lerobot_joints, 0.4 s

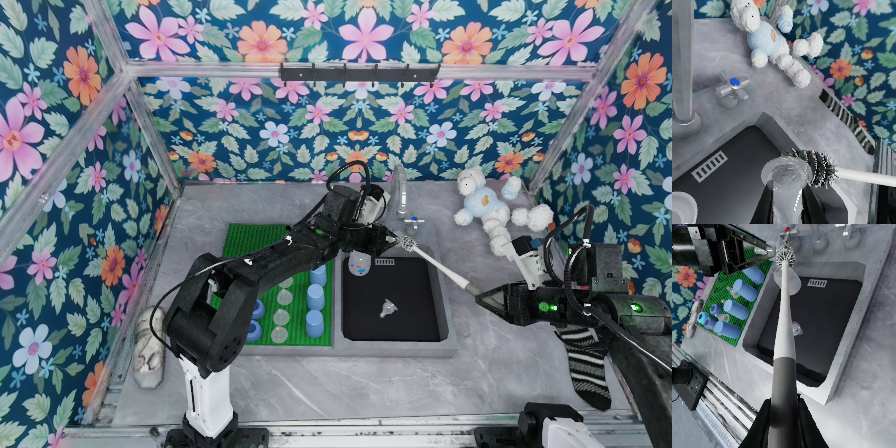R joints -4 48 54 -60 -41 -3, 209 -207 242, 45 61 -65, 37 -79 -49, 19. L joints -34 106 76 -2 30 -18, 387 -54 189, 31 -82 -48, -65 -55 52, 18. Camera -116 86 856, 63 -2 -77, -1 -100 1
{"right_j1.pos": -3.6, "right_j2.pos": 48.5, "right_j3.pos": 53.7, "right_j4.pos": -59.7, "right_j5.pos": -40.6, "right_j6.pos": -3.4, "right_grip.pos": 19, "left_j1.pos": -34.1, "left_j2.pos": 106.3, "left_j3.pos": 76.3, "left_j4.pos": -2.2, "left_j5.pos": 30.3, "left_j6.pos": -17.9, "left_grip.pos": 19}

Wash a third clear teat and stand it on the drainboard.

{"right_j1.pos": -0.6, "right_j2.pos": 58.6, "right_j3.pos": 55.2, "right_j4.pos": -51.8, "right_j5.pos": -41.2, "right_j6.pos": -4.6, "right_grip.pos": 0, "left_j1.pos": -34.1, "left_j2.pos": 106.8, "left_j3.pos": 76.7, "left_j4.pos": -2.4, "left_j5.pos": 30.4, "left_j6.pos": -17.9, "left_grip.pos": 6}
